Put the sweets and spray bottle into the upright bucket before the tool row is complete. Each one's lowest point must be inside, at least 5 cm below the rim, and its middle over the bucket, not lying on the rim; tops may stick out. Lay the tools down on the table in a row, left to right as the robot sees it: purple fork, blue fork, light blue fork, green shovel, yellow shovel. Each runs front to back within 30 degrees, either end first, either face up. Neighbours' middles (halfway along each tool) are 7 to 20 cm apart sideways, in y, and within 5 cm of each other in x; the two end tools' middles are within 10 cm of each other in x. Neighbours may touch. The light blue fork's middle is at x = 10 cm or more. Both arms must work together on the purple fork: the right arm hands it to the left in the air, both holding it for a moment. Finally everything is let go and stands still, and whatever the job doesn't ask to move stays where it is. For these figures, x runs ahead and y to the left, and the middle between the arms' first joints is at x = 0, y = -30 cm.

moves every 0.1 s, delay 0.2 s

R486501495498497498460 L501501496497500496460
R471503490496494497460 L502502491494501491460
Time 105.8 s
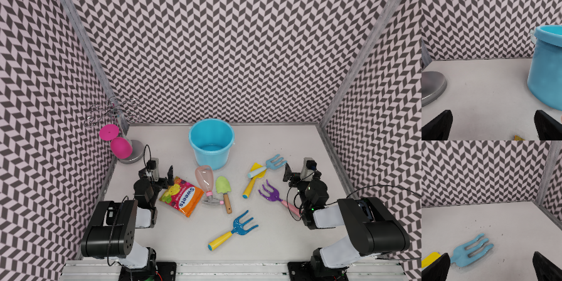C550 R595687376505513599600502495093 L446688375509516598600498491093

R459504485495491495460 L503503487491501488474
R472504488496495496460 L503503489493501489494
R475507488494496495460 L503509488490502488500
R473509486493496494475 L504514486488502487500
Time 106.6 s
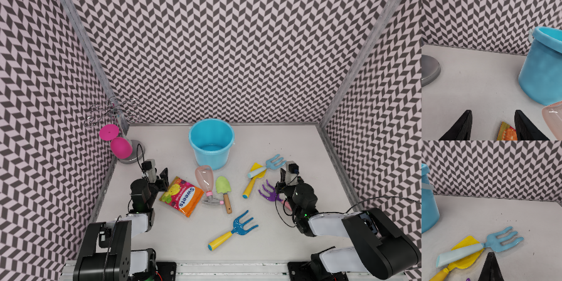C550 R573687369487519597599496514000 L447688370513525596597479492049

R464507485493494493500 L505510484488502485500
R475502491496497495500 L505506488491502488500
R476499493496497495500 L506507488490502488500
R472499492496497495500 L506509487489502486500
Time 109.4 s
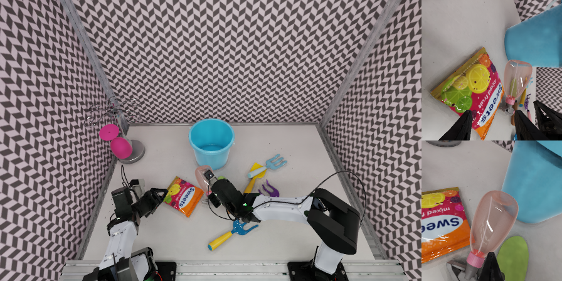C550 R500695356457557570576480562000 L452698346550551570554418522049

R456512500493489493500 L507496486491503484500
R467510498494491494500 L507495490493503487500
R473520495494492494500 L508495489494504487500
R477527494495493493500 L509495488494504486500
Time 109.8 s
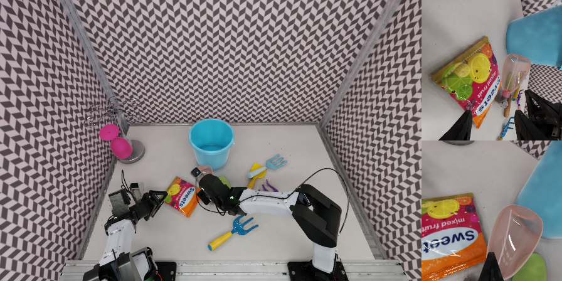C550 R488696358454561564570481569000 L452699342556551566544415529049

R474530496495493494500 L508496488494504486500
R477526495496493495500 L508495490495504488500
R485515495497495497500 L508499491497504489500
R490505495498496499500 L506502493498504490500
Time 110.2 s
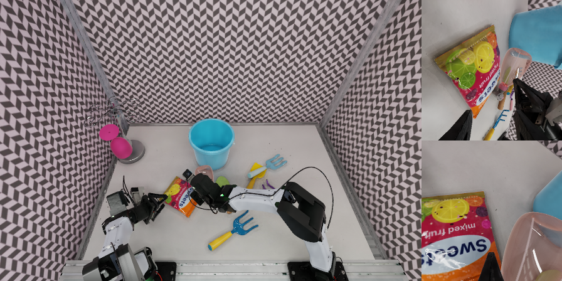C550 R482704358454566559565480573000 L454700339562550561534413536049

R493500496 L506504493498503491500
R493500496 L506504493499503492500
R494500497 L506503494500503493500
R494500497 L506505493499503493500
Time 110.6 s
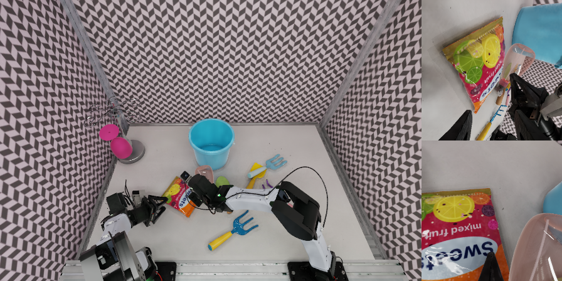C550 R480706358453568556563481575000 L454702338566548558528413540049

R495500497 L507505493499502494500
R495500497 L506504494500502494500
R495501497 L506502495501502494500
R496502497 L505500496501502495500
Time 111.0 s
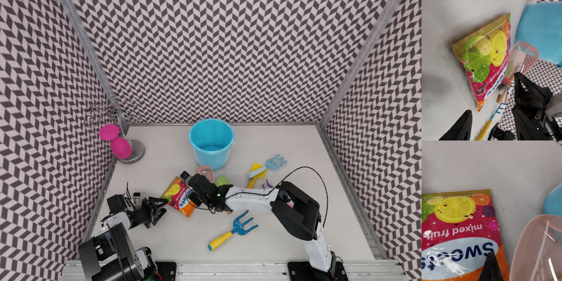C550 R480706358453568556563481576000 L454705336568547556526413542049

R496502497 L505497496502502496500
R496503497 L505496497502501496500
R497503497 L505496497502501496500
R497503497 L505496497501501496500
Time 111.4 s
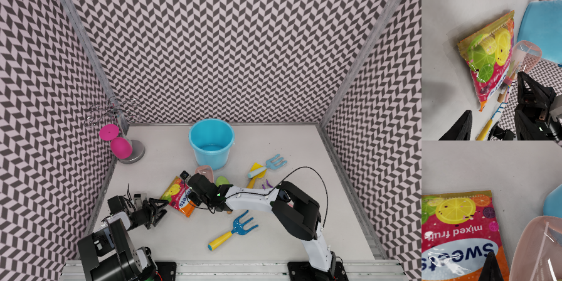C550 R479705358453568556563481576000 L455706336569547556525413542049

R498503497 L505495497501501496500
R498503497 L505495497501501496500
R498502497 L505495497501501496500
R498502497 L505495497501501496500
R498502497 L504495497501501496500
R498502498 L505495497501501496500
R498502498 L504496497500501496500
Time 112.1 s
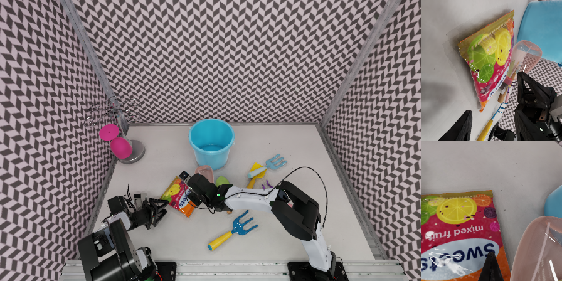C550 R479705357453568556562481576000 L455706336569546556525413542049

R498502498 L504497497500501496500
R498502498 L504497497500501496500
R498502498 L503497497500501497500
R498502499 L503497497500501497500
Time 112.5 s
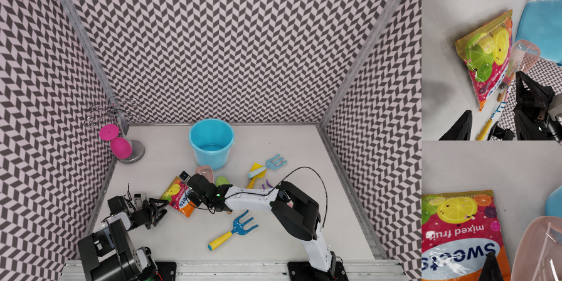C550 R479706357453568556562481576000 L455706336569545556524412541049

R498502499 L503498497500501497500
R499502499 L503497497500501497500
L503497497500501497500
L503497497500500497500
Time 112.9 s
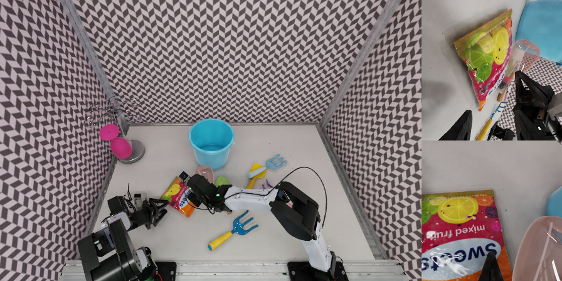C550 R479706357453568555562481576000 L455706336569545556525412541049

L503497498500500497500
L503497498500500497500
L503497498500500497500
L503498498499500497500
L503497498499500497500
L503497498499500497500
L503497498499500497500
L503497498499500497500
L503498497499500497500
R499511502 L505505501499500497500
R499523504 L507513505499501497500
R499533506 L506519508
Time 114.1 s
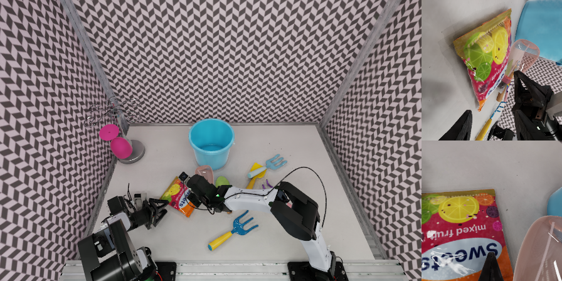C550 R479706357453569555562481576000 L455706336569545556524412541049

R499536507 L506521512
R499525501 L507514516503499500500
R501523493 L510508520504499501500
R506523490498501496500 L511504521503498503500
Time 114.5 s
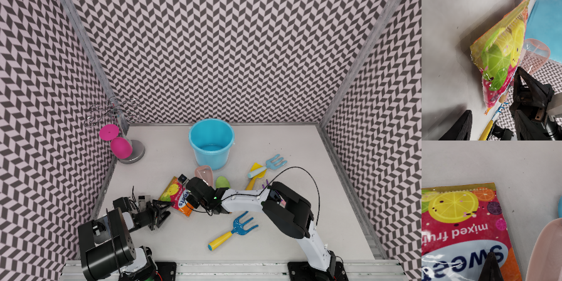C550 R476712358451567556562481576000 L458712337572544554521412543049

R508523490497501495500 L511504521501497503500
R509523491497501495500 L511505521500496503500
R510523491496501495500 L511505521499495503500
R510523491496500495500 L505505516499495503500
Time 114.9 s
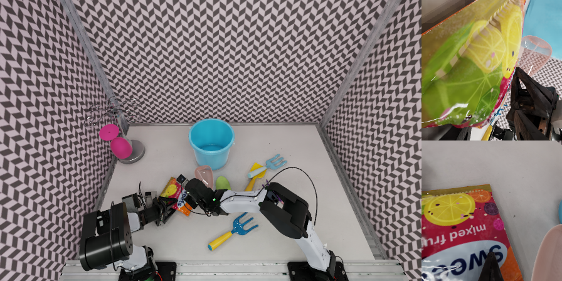C550 R475712358450564558563480576000 L464712341574541553522411539048

R510523491496500495500 L499505511499494503500
R511509494495500495500 L495504508499490505500
R513495498495499495500 L494503508500485509500
R515486500495499495500 L494502508501484511500
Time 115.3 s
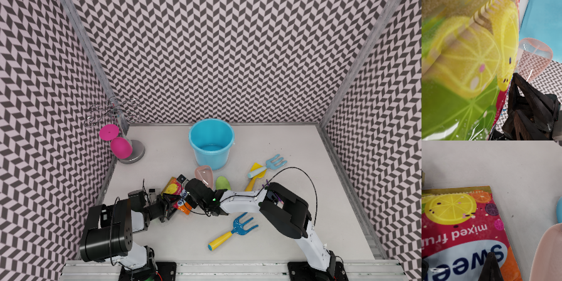C550 R475712359451564559563480575000 L466712344573542554521411540048

R519474504496499496500 L492501509501481512500
R523461509497500497500 L489500512502479513500
R522455513 L488499513502479512500
R520450516 L487499513503480512500
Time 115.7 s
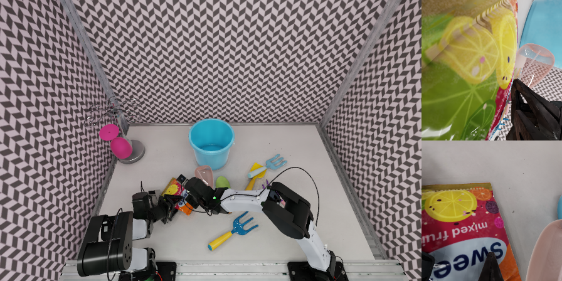C550 R478710357453570554560480577000 L467712344561548562525413543048

R517453514 L486498514503481510500
R515459511 L486498512503483509500
R513465509 L487497511503485508500
R512469508 L488497509503487507500
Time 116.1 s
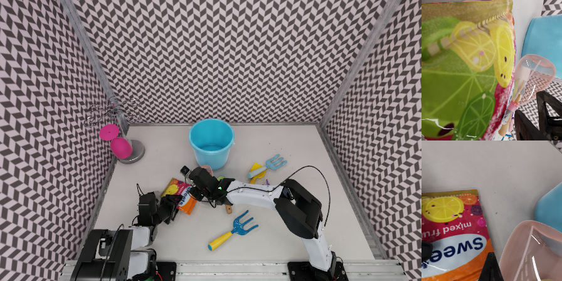C550 R481701361454570555561480577000 L467713345550553569527415545048

R511470508 L489498507502489506500
R510472507502501503500 L490499506501490505500
R508473507502501504500 L490498507502486508500
R507475506502501504500 L491496508503481512500
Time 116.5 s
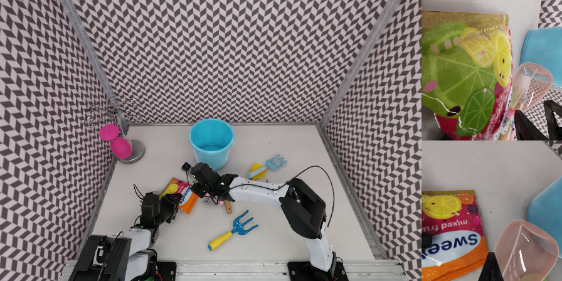C550 R483698362455571554560480577000 L466712347541554574528416546048

R506477506502501504500 L489494509504476515500
R506478506502501503500 L483493511505471517500
R506478506502502503500 L477491515506467517500
R506478506502502504500 L475487517507466518500
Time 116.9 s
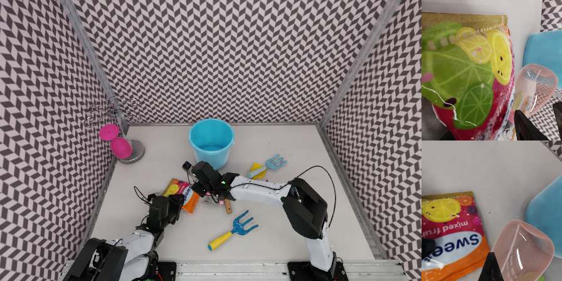C550 R484697362454571553560480578000 L468712346529557577532419549048

R505477507503502504500 L476487516507472513500
R505477507503502504500 L478487512507479509500
R505477507503502504500 L480489509506485505500
R505477506502502504500 L486491507504490504500
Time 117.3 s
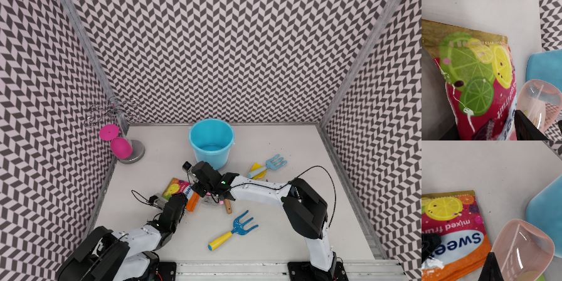C550 R484697362455572553560480578000 L465712348502558582532422554048

R504477506502502504500 L491492506504493503460
R504477506502502504500 L494491507504494502460
R504477506503501504500 L495491507504495502470
R504478506503501504500 L493500501500496504477
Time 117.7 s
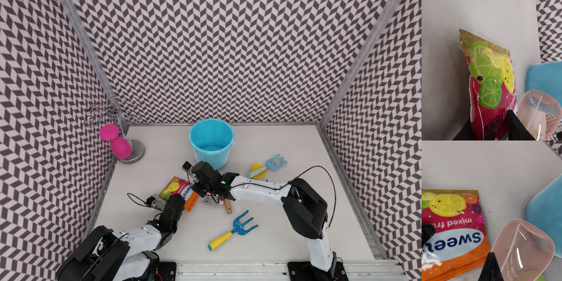C550 R484697362455572553560480578000 L463710349498556583529421554027

R505479506503502504500 L493502500499497505479
R505479506502502504500 L493502499499497505479
R505479506502502505500 L493502499499497506479
R505479506502502504500 L493503499499497506490
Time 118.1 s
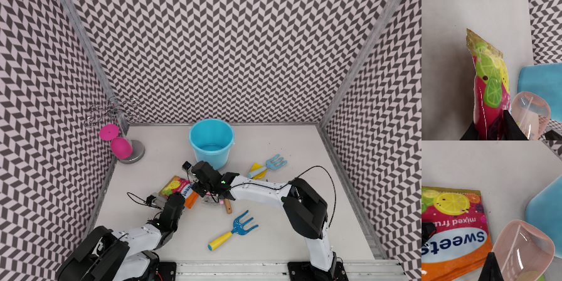C550 R484697362455572553559480578000 L464709351498553585527419552021

R505478506503502504500 L492503499499497506490
R505479506503502504500 L492503499499497506490
R505478506503502504500 L493503499498497506490
R505479506502502504500 L492503499498497506490
R505479506502502504500 L492503499498497506490
R505479506503501504500 L492503499498497506490
R505479506503502504500 L492504498498497506490
R505479506502502504500 L492504498498497506490
R505479506502502505500 L492504498498497506490
R505479506502502504500 L492504498498497506490
R505479506503502504500 L492504498498497506490
R505478506503502504500 L492504498498498506490
R505479506502502504500 L492505498498498506490
R505479506502502504500 L493505498498498505490
R505479506502502504500 L493505498498498505490
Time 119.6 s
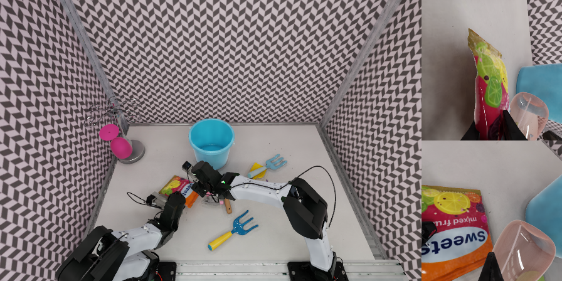C550 R484697362455572553559480578000 L464708351497553585527419552021

R505479506502502504500 L493505497498498505490
R505479506503501504500 L493505497498499505490
R504480505502501504500 L493505497498499505490
R503486504502501503500 L494505497498499505490
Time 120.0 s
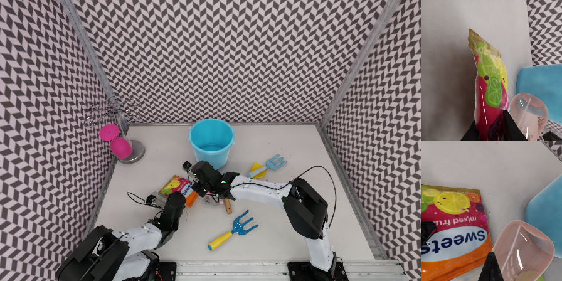C550 R484696363454571553560480578000 L464708351497553585527419552020

R501494502 L494505497498499505490
R501497501 L494505497498499504490
R501497501 L493505497498499504490
R501497501 L494505497498499504490
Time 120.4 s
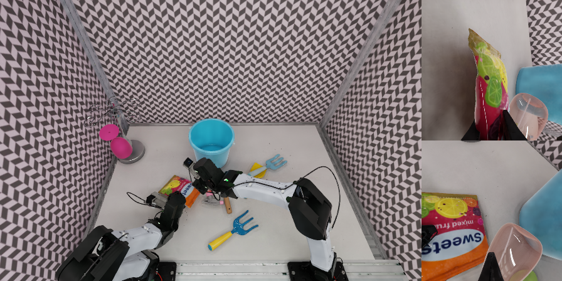C550 R485692364453569555561480577000 L464708351496553585527419552020

R501497501 L494505497498499504490
R514499497498501499540 L488496487497501505490
R528501493496501498540 L482487477497503506490
R540503489493502496540 L477480469496504507490
R535505491494501495519 L482487474496504505490
R534509489493501494511 L484489475493506506490
R537514486491501493500 L486485475492508506490
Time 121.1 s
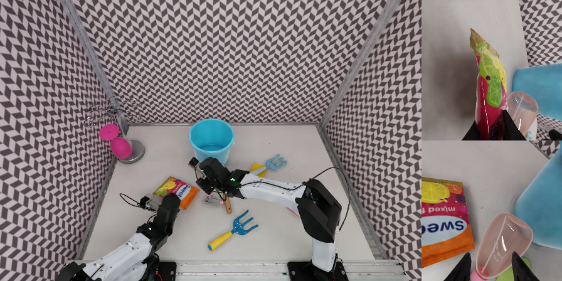C550 R494689363455571554562482576055 L458699344496550586530418549019

R544518483490501492500 L486472475494509504490
R537514486491500493500 L493468483499509501490
R537512486492500493500 L497466492498510502490
R538513484491500493500 L501467497495513503490
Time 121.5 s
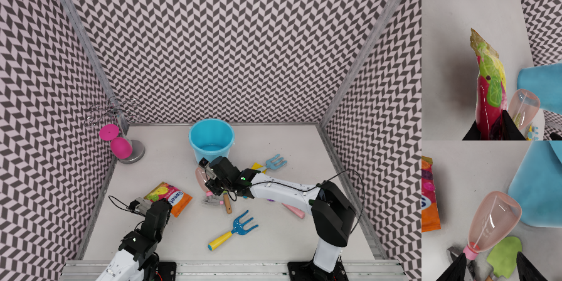C550 R504691360460577550563484576057 L452693337496554584535422552019

R544516481490500492500 L501454503497514502490
R536514485491500493500 L506456506501513500490
R535514485491500493500 L512457514503514500490
R537515483490499492500 L516460520502515501490
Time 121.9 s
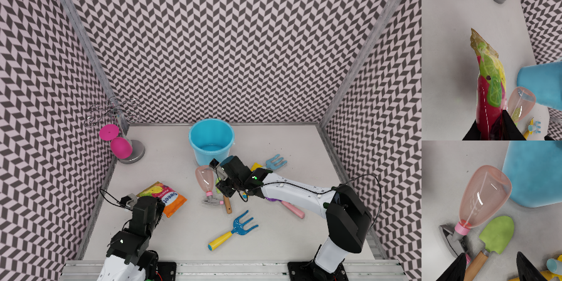C550 R514691357463581546563486576057 L448686335497562579541429557019

R544517480489499491500 L515452528502515501490
R537515483491499492500 L512453527506512500490
R537514482491499492500 L513452529508512499490
R538515480490499492500 L514453530507512499490
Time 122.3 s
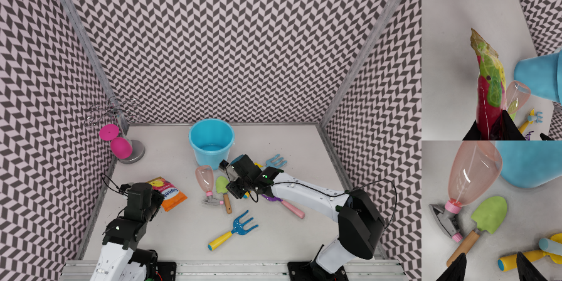C550 R526692355468586541564488576057 L450676340504568573550435557018

R544517478488499491500 L514447535506512500490
R537515481490500493500 L513453532507510500490
R537515480489499493500 L514456530507510500490
R538516479489498492500 L514458530506510500490
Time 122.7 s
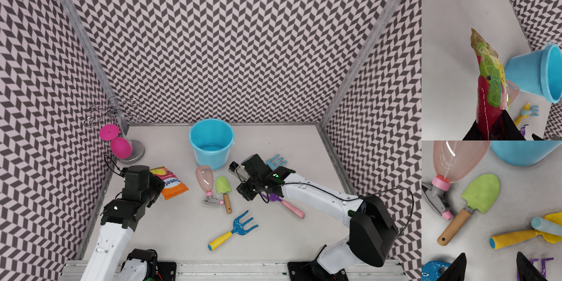C550 R535693352472589537565489575057 L452668346508570571556438555018

R543516477487498491500 L516450535507511500490
R536515479489499492500 L514456532508510499490
R536515477488498493500 L516459531507510500490
R538516476488498493500 L518461532505511500490
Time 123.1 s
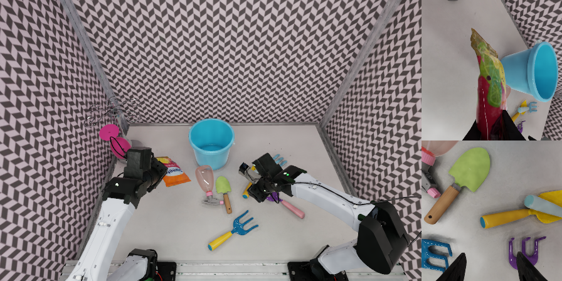C550 R548694350478593531566491575057 L456659356512572568562441551018

R543516475487498492500 L521457538505511500490
R536514478488499493500 L519463532506510499490
R535514476488498493500 L521466530505510499490
R537515475487498493500 L523467531504511500490
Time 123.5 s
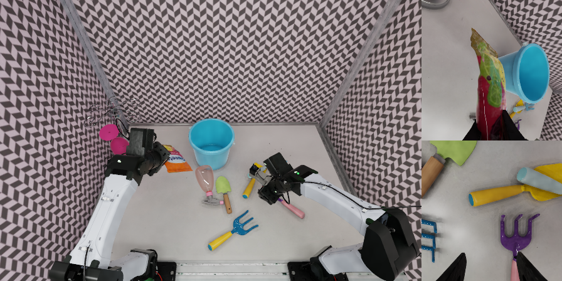C550 R558696347482595526566492574057 L458652364514574566566444549018

R543515473486498492500 L526463538505511500490
R534513475487498494500 L523469531505510499490
R533513474487497494500 L524474529504510499490
R535514472486497494500 L527477531504510500490
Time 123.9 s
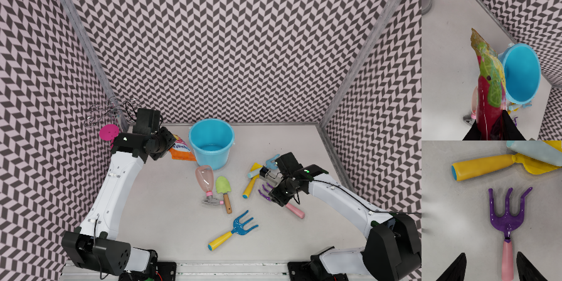C550 R570697344489597520568493573057 L464645375518576563572447544018

R541514471485498493500 L532476538504511500490
R532512473487497494500 L527481531504509499490
R532512473487497495500 L527489529503508499490
R535512472486497494500 L530494527503508499490
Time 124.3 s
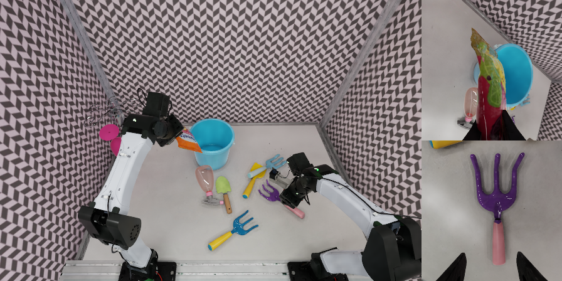C550 R581698341493599514569495573057 L471641385521578559577450539018

R540512471485498493500 L536494532504509499490
R533511473486497494500 L531495529504507498490
R519511476488496496500 L526498524505506498490
R508510479489496498500 L522498520505504498490
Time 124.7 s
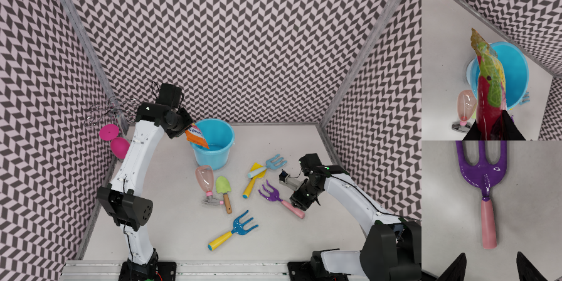C550 R591699339497600509569495572057 L478643391523580556580452536018

R503510481490497498500 L521495519506504498490
R502509482491498499500 L521493520507504497490
R502509482491498499500 L517494519507503497490
R502509482491499499500 L515493517506502497490
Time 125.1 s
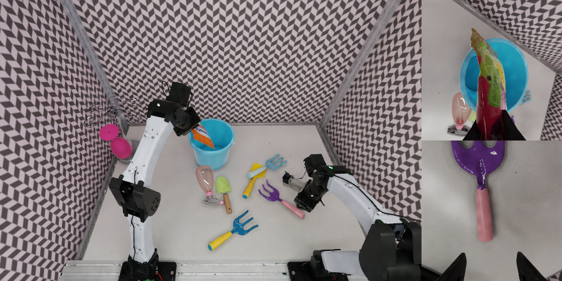C550 R593699338499600507568495574057 L484647396524581553582454534018

R502509482491499499500 L514490517507502497490
R502509482491499499500 L514490517507502497490
R502509482491499499500 L513492515507502497490
R502509482491499499500 L513492515507502497490
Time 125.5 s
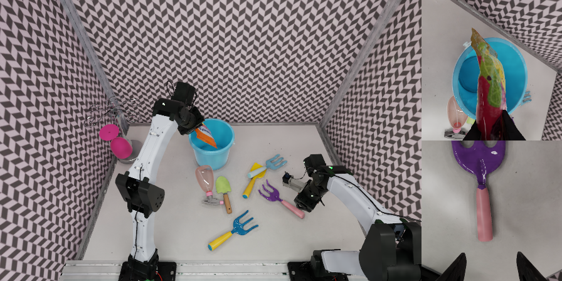C550 R593700338499600507567496574057 L486649397524582552583454533018

R502509482491499499500 L512491514507502497490
R502509482491499499500 L511489514507502496490
R501507485492500499500 L509488514507501496490
R501505490495500499500 L508487512507501496490
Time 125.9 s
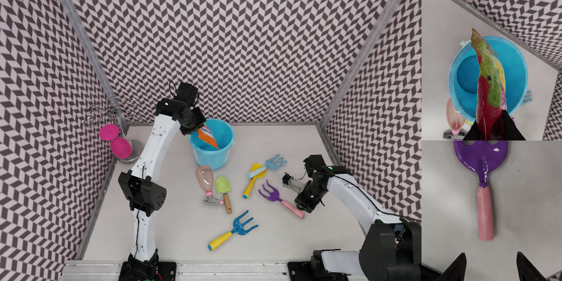C550 R594700336499600505567497574057 L488650398524582551583455533018

R501503495497500500500 L508487511507501496490
R500503497 L508487511507501496490
R500502498 L507487511507501496490
R500502499 L508487511507501496490
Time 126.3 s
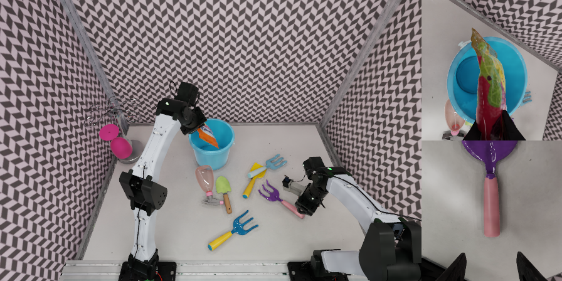C550 R594701334500600501566499575057 L488650399524582552583455532018

R500502499 L508488511507501496490
R500502499 L507488511507501496490
R500502498 L508487511507501496490
R500502499 L508488511507501496490
R500502498 L508488511507501496490
R500502498 L508488511507501496490
R499502498 L507487511507501496490
R499501499 L508488511507501496490
R499501499 L507488511507501496490
L507488511507501496490
L507488510506501497490
L507489510506501497490
L507489509506501497490
L506491508505501497490
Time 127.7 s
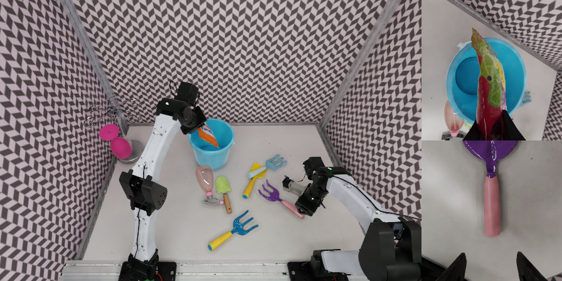C550 R594701333500600500566500575057 L488650399525581553583454532018

L506491508505501497490
L506491509505501497490
L506491508505501497490
L506491508505501497490
L508501511504504499490
L510512513502506501490
L512524516500508504490
L513534517499510507490
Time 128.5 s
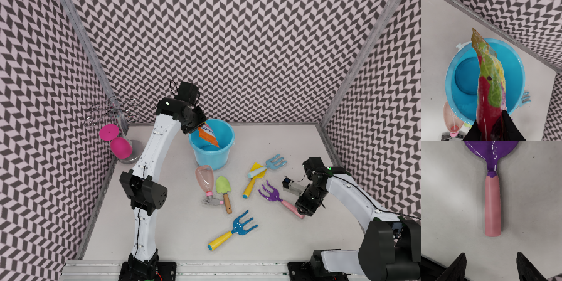C550 R594702333500600499566500575057 L489650400525581553584455531018

L514535516499510509490
L513531513501510510490
L513527511502510510490
L512525511502509510490
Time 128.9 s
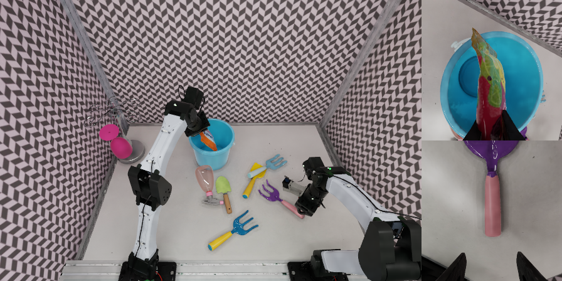C550 R594702333500600499566500575057 L491662402521587546589464527018

L512528512501509510490
L511532511500508510490
L508521510501506507490
L507515509503506506490
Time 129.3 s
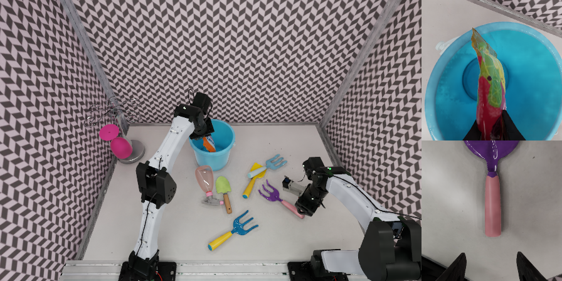C550 R594702333500600499566501575057 L494673404514590541595477519018

L506512509503505506490
L507515509502505506490
L507514509502504504490
L506512509502503503490
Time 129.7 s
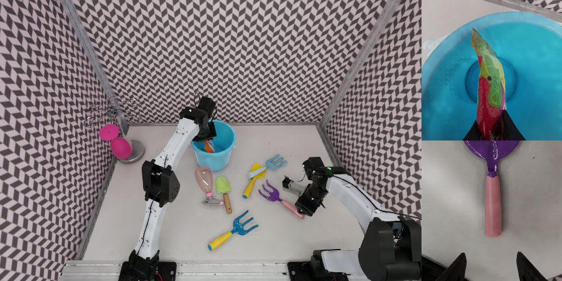C550 R594702333500600499566501575057 L495677404510591540597483515018

L505507508503503503490
L505507508503503503490
L506509508502503503490
L507511509502503502490
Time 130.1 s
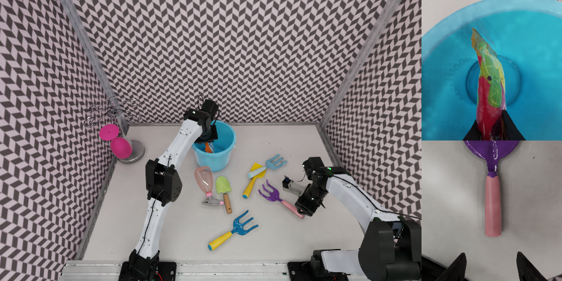C550 R594702333500600499566501575057 L496681404507592539598487512018

L506510509502502502490
L506505509503502502490
L505501508503501501490
L505498508504501500490
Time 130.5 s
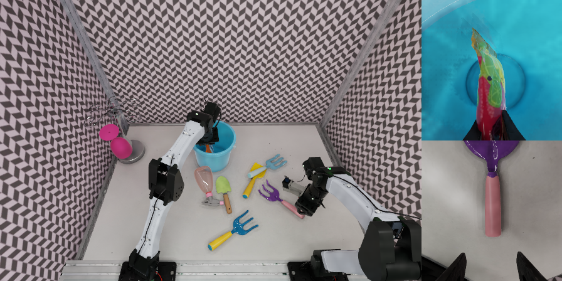C550 R594702333500600499566501575057 L496685404504593537599491510018

L503497507503501499490
L503497507503501499490
L503497507503500499490
L503497507503500498490
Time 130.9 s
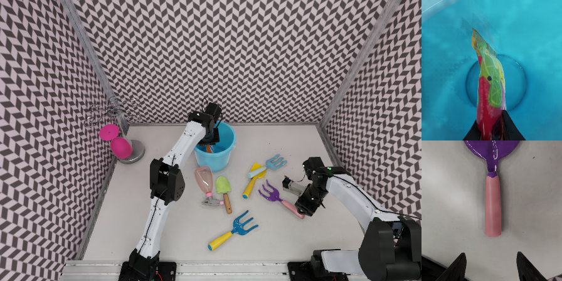C550 R594702333500600499566501575057 L497685405504593537599493509018

L503496507503500498490
L503497507503500498490
L503497507503500498490
L503497507503500498490
L503497507503500498490
L503497507503500498490
L503497507503500498490
L503497506503500499490
L503498505
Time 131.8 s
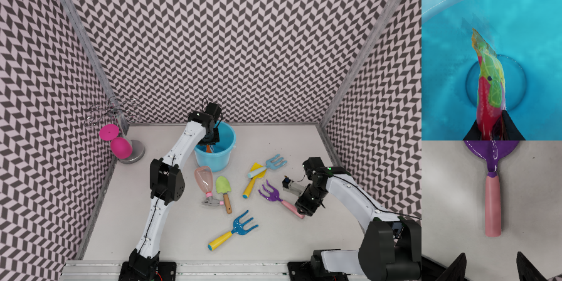C550 R594702333500600499566501575057 L497685405504593537599493509018

L502498505
L502498504
L502498504
L502498504
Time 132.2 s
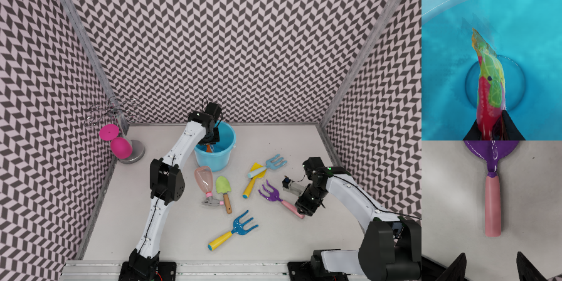C550 R594702333500600499566501575057 L497685405504592538599492509018

L502498504
L502498504
L502498504
L502499504
L501499503
L501499503
L501499502
L501499502501500499525
